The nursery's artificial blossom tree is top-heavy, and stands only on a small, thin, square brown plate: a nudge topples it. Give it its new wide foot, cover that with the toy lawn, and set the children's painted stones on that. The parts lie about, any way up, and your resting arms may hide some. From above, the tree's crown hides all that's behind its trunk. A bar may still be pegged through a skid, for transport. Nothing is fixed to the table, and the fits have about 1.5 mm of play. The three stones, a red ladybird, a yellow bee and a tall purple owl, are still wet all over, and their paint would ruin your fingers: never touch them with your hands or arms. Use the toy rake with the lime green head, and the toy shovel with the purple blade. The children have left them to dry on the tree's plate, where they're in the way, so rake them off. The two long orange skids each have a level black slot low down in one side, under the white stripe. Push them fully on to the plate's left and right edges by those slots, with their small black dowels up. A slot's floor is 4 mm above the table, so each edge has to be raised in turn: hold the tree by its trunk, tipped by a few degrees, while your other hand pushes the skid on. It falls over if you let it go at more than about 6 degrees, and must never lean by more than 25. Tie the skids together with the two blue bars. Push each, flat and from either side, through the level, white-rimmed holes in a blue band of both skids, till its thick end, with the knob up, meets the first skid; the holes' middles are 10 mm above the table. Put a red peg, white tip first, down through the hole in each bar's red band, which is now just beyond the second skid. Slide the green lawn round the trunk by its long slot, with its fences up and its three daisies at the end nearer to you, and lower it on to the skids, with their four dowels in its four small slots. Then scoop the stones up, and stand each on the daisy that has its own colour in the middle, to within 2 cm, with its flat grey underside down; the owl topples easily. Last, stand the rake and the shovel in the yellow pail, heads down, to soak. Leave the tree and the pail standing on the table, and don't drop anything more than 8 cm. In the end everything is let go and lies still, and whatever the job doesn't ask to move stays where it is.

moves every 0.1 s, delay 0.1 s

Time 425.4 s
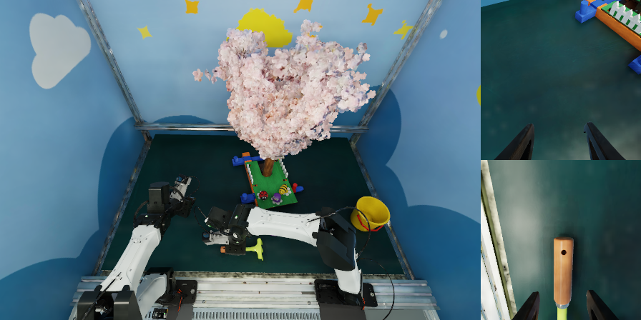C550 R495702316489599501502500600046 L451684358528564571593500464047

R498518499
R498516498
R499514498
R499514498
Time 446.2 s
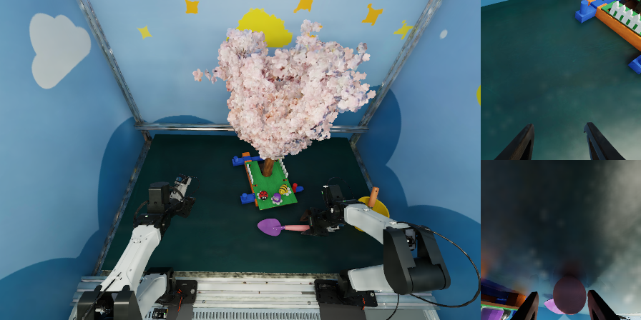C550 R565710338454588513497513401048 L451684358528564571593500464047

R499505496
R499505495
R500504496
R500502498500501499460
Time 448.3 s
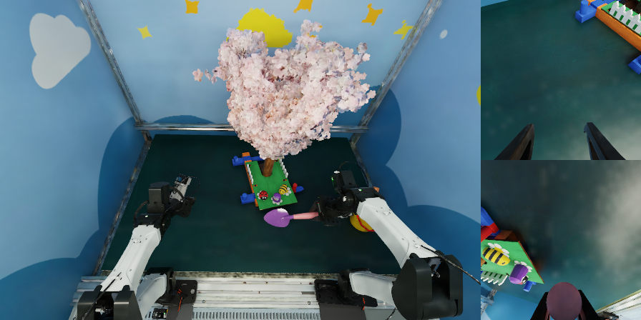C550 R571687341465591521508525404023 L451684358528564571593500464047

R536451492509485477490
R536452493510485477490
R537455494510485477490
R537456495511484476490
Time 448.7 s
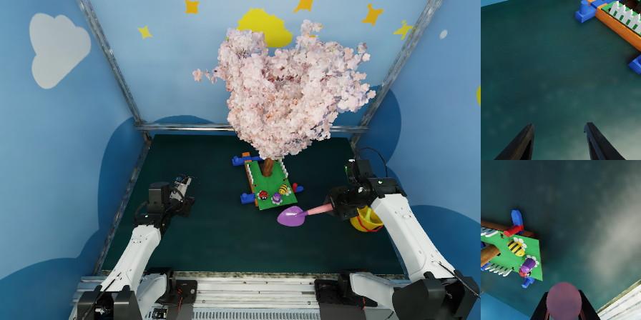C550 R581671341481594528526532409023 L451684358528564571593500464047

R536459497511484476490
R536460498512484476490
R536461500512484476490
R535461501513484476490
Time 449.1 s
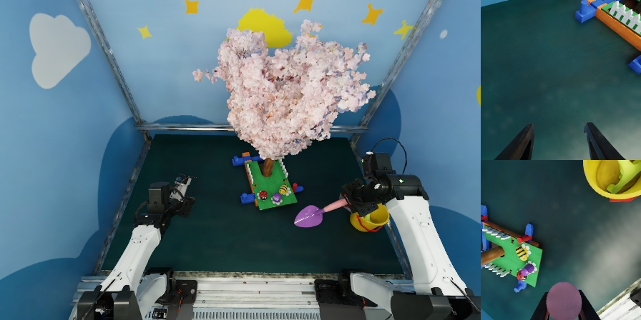C550 R591659341497593537545535418023 L451684358528564571593500464047

R534461503514483476490
R534461504514483476490
R534462505515483476490
R533462507516483476490
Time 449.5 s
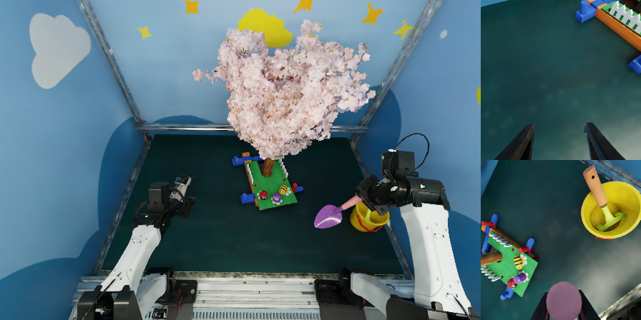C550 R601649340509588547562532428023 L451684358528564571593500464047

R532464510517482475490
R531464512518481475490
R529466514519480475490
R528471515518480476490
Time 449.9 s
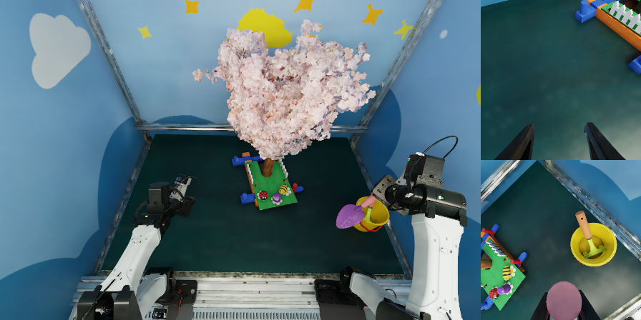C550 R613642339521579558576525440023 L451684358528564571593500464047

R526475516518479476490
R525475518518478475490
R515477517515481480490
R512475517515482481490
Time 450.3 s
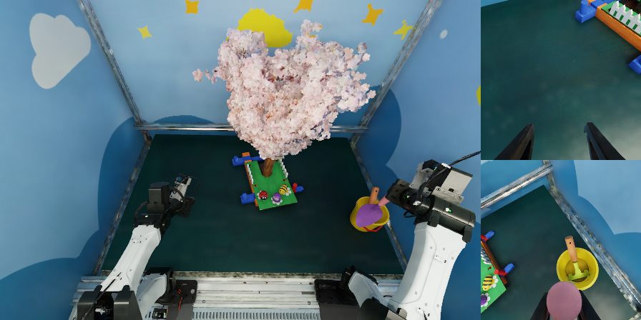C550 R623640339527568568586515451023 L451684358528564571593500464047

R512475516515483482490
R514477513515485482490
R509479512513487485490
R503483512511489488490
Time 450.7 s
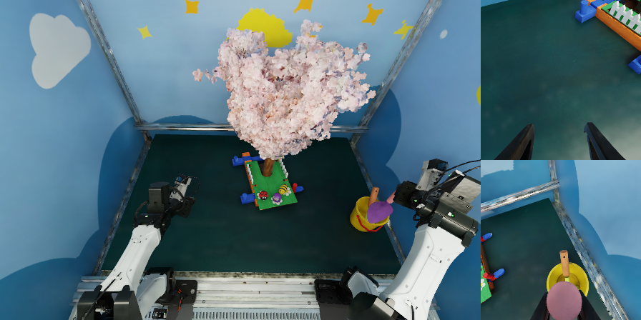C550 R628638341526559576592508462023 L451684358528564571593500464047

R500486510510491490490
R501491508509493492490
R502492507509494492490
R503492507508494492490
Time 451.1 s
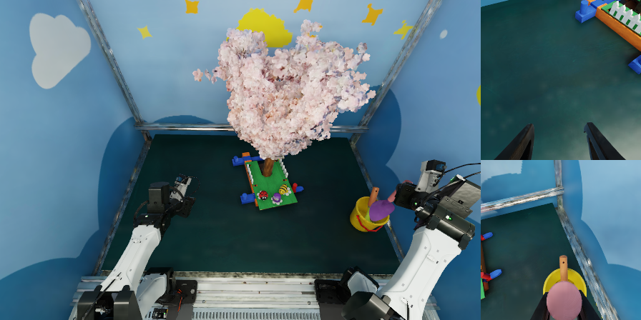C550 R629639342525555580594504468023 L451684358528564571593500464047

R503492508508494492490
R502489507508495493490
R501487507508496494490
R500484506507496494490
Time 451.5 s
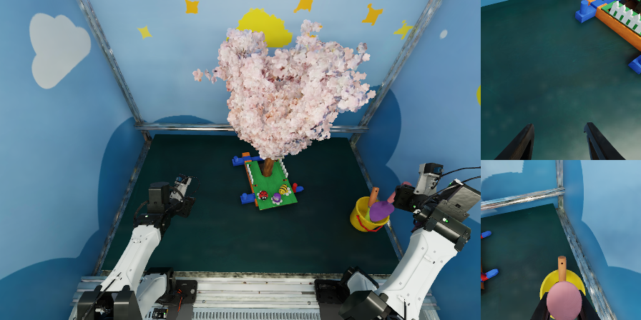C550 R629641342524554581595503470023 L451684358528564571593500464047

R500484506507497495490
R500485505506497495490
R500486505506497495490
R500487504505497496490
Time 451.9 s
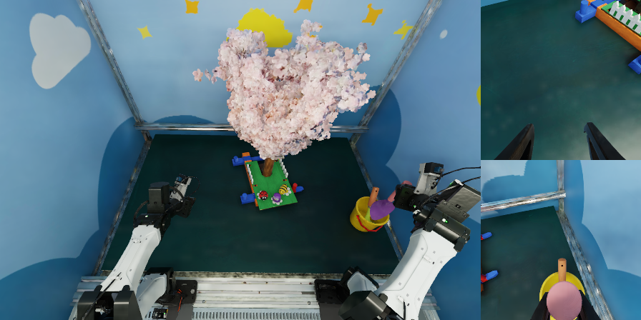C550 R629640343524552582596502471023 L451684358528564571593500464047

R500491503504498497490
R500495502
R500498501
hold
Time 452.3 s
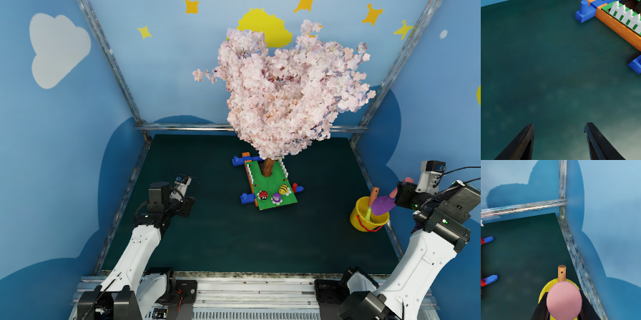C550 R629637344524547585596500473023 L451684358528564571593500464047

hold
R500502499
R500502499
R500502499
R500502499
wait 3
R500513497
R499525495501500500490
R498535492502500499490
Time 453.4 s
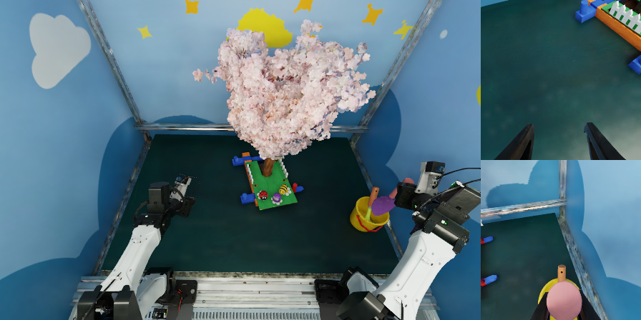C550 R629640343524548585596500473023 L451684358528564571593500464047

R498533493505499498490
R499527494507499496490
R499521496509498495490
R499511499507498496490
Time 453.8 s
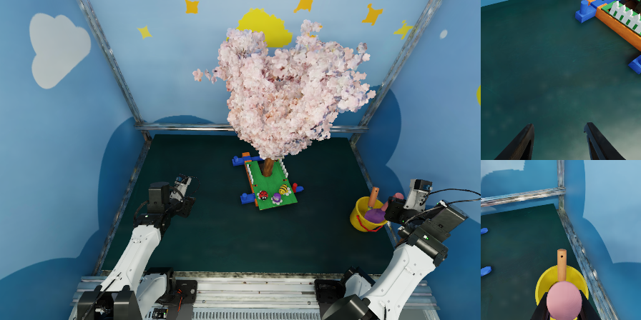C550 R628654339525546585596502471023 L451684358528564571593500464047

R499509499507498496490
R499507500507498496490
R500509499506498497490
R499506500506498497490
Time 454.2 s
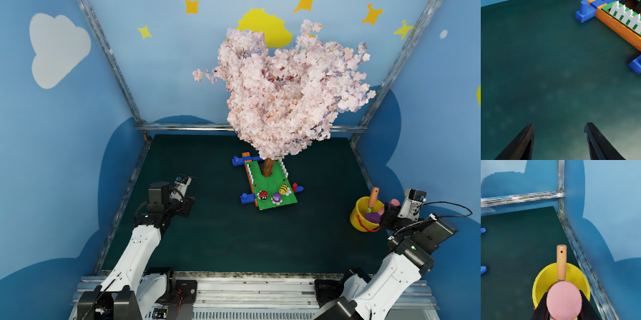C550 R628660337526541588596501471023 L451684358528564571593500464047

R499501500507498496490
R498502500506498496490
R499500500505498497490
R500499500505498497490
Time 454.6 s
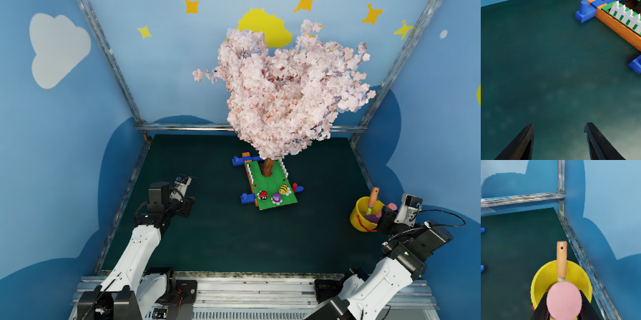C550 R627663336526537589596500472023 L451684358528564571593500464047

R500500500505499498490
R499502500505499498490
R498502500504499498490
R499499501504499498490
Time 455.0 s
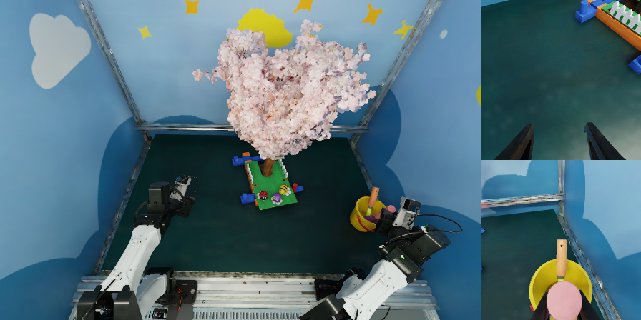C550 R627665335527533590596499472023 L451684358528564571593500464047

R500498501
R500498501502499500522
R500498501501499501522
R500498501501500501519
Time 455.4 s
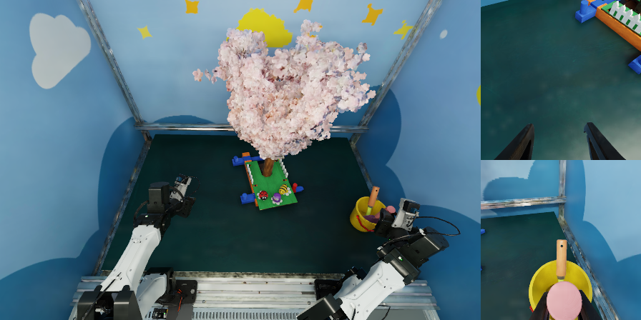C550 R627665335527531591596498472034 L451684358528564571593500464047

R500498501
R500498501
hold
hold
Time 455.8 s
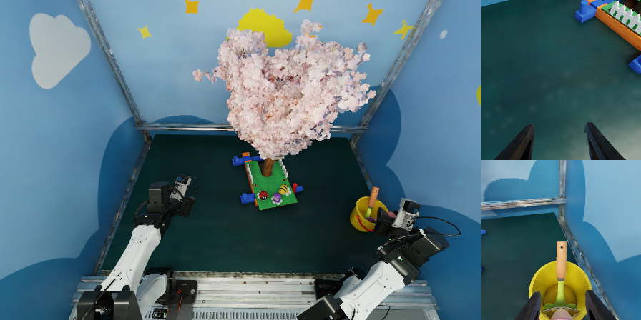C550 R627665335527530591596499472043 L451684358528564571593500464047

hold
hold
hold
R498491489
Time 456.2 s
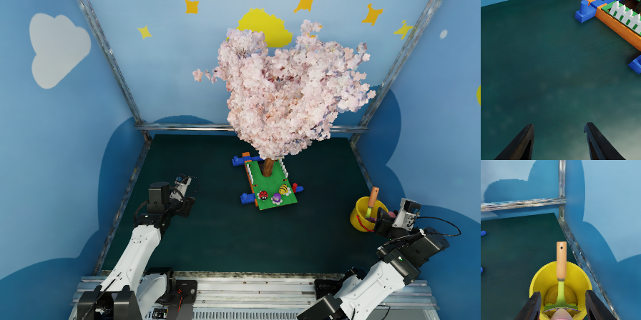C550 R627665335527530591596500472043 L451684358528564571593500464047

R495482478
R488471465499498499500
R478466460498495499500
R463476473492486505500
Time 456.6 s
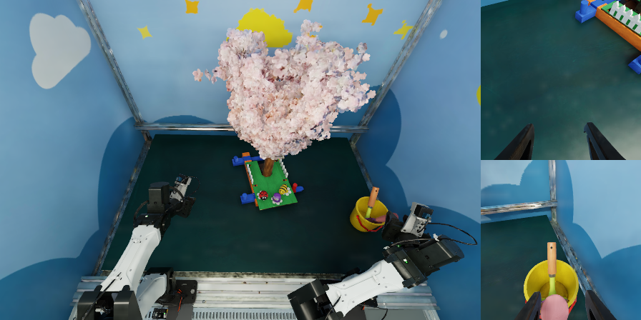C550 R630657327534530589594497465043 L451684358528564571593500464047

R449489490489478511500
R441503508486472516500
R442509512485474516500
R443511514483477513500
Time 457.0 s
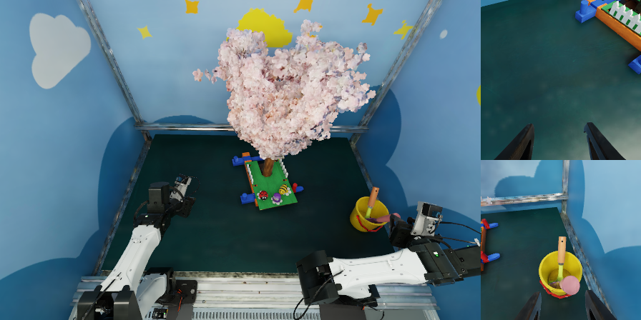C550 R621650323518541589598499480043 L451684358528564571593500464047

R452512511480482510500
R459514508479487507500
R466515507479491505500
R469517507480494502500
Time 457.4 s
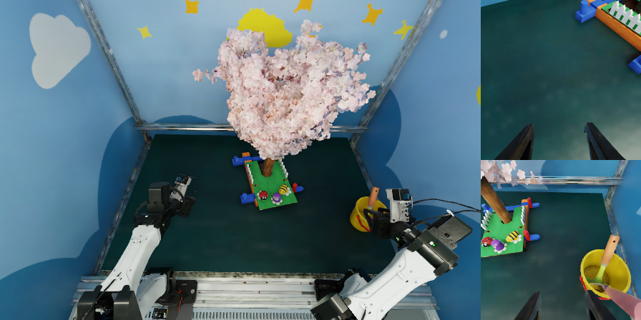C550 R603652329489556582599505510043 L451684358528564571593500464047

R471517509481495499500
R486512506486500498500
R489511507490503496500
R486512509492502493500
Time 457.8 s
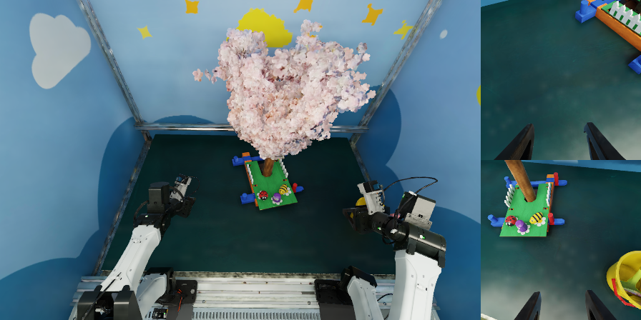C550 R591657332477569569597509523043 L451684358528564571593500464047

R471514511493496492500
R483513509494500494500
R487518509496503494500
R484520509498503493500
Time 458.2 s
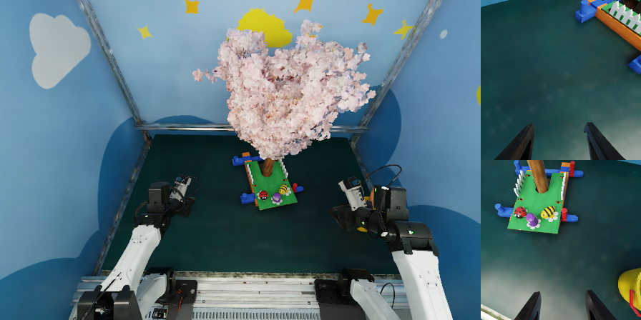C550 R581660334475574563595505532043 L451684358528564571593500464047

R472522509499498493500
R481515509500500494500
R484515511502502495500
R482516509504502495500
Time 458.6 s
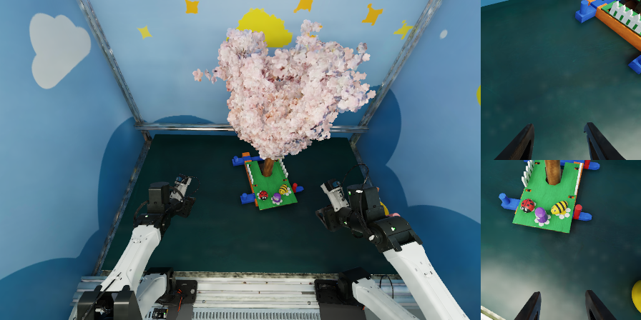C550 R571666336474577559592501539043 L451684358528564571593500464047

R478518507505499495500
R481516507505500496500
R491509509505503497500
R493506508505503498500
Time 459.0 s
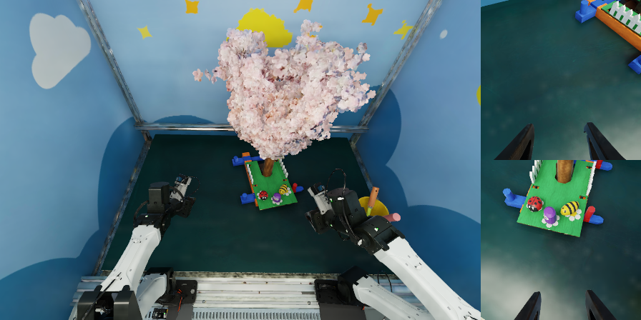C550 R563672336474577559590498544043 L451684358528564571593500464047

R493505507505502498500
R493507505504501498500
R494508504503501497500
R496506504503501497500
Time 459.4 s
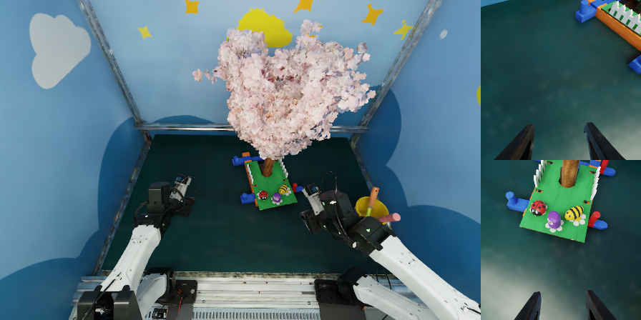C550 R559674338473575561590496544043 L451684358528564571593500464047

R496506504503501497500
R497506503503501498500
R497507503503501498500
R498505502502501498500
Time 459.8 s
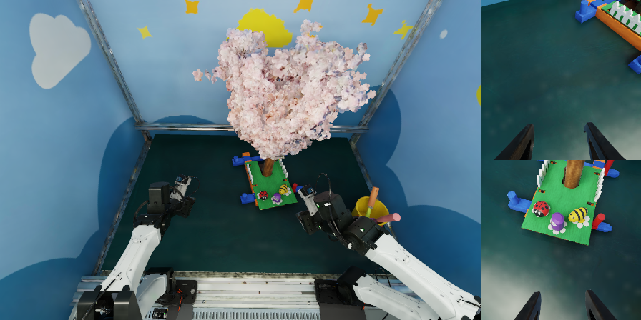C550 R557676338474574561589494545043 L451684358528564571593500464047

R500503502502501498500
R502501502502501498500
R504501502502502498500
R504502501501501497500
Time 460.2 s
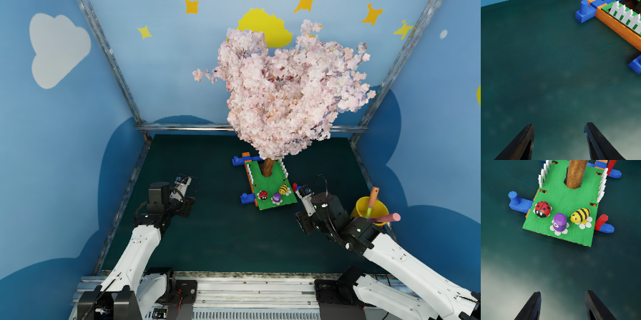C550 R556676339473574562589494546043 L451684358528564571593500464047

R504503501501501497500
R503503500
R503502500
hold
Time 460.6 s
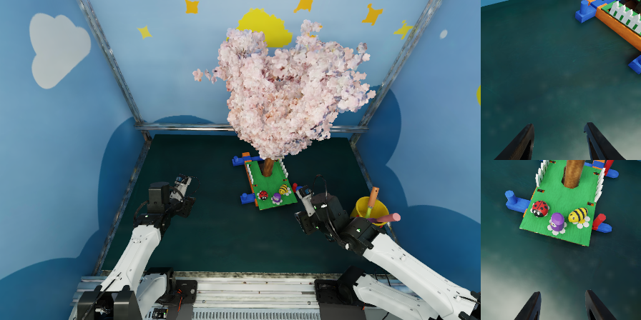C550 R556677339475574563589492545043 L451684358528564571593500464047

hold
hold
hold
hold
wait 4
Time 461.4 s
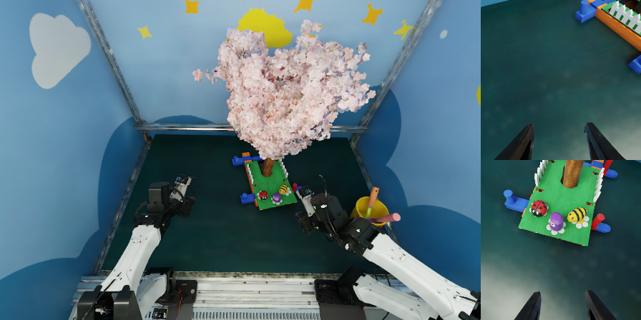C550 R557677339476574563589492544043 L451684358528564571593500464047

hold
hold
hold
hold
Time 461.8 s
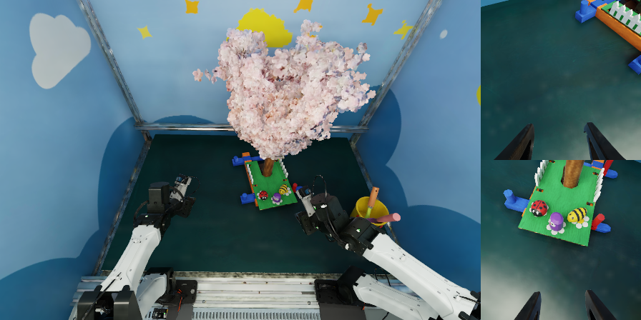C550 R557677339476574563589491545043 L451684358528564571593500464047

hold
hold
hold
hold
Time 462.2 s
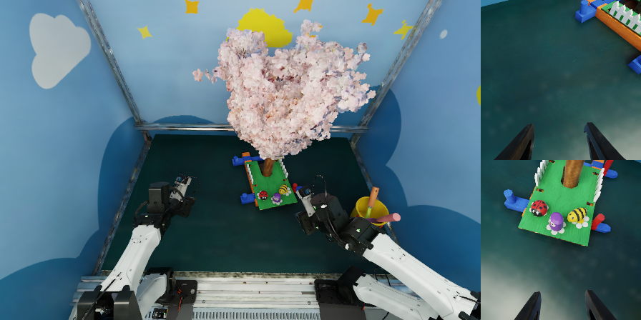C550 R557677339476574563589491545043 L451684358528564571593500464047

done
